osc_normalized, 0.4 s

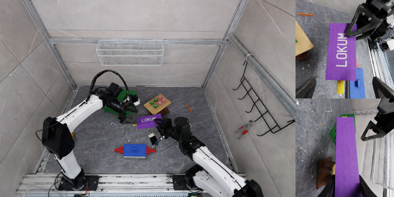R 263 -116 195, 67 66 -36, 28 23 93, 31. L 289 4 221, -17 -80 -58, -96 1 27, 91. Camera -138 -54 877, 65 -1 -76, -1 -100 1

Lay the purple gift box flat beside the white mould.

[0.003, 0.001, 0.000, 0.004, -0.001, -0.001, 0.47, -0.007, -0.028, -0.019, 0.000, 0.000, 0.000, -1.00]
